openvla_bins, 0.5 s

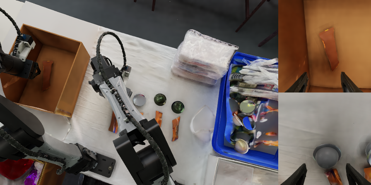R -88 18 757, 1 23 97, 91 39 -10, 69. L -417 -87 709, -2 3 100, 96 26 1, 57. Camera 775, 0 -23 -97

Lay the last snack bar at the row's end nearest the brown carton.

128 125 117 127 127 128 192 128 128 128 129 128 128 158
